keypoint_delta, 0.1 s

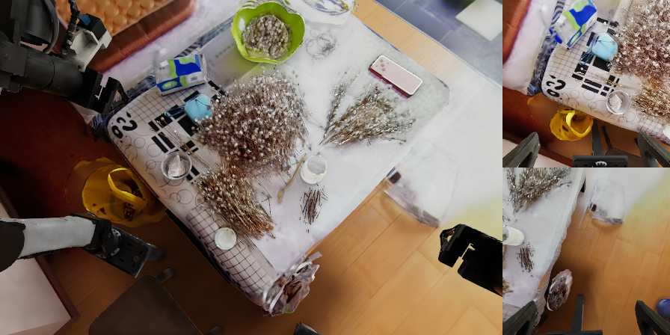R 357 475 34, 22 88 42, 89 -1 -46, 93. L -294 486 340, 17 91 38, 91 0 -42, 93. Camera 786, 0 94 34, 100 0 0

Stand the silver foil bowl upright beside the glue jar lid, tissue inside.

L506509498497503497497503497
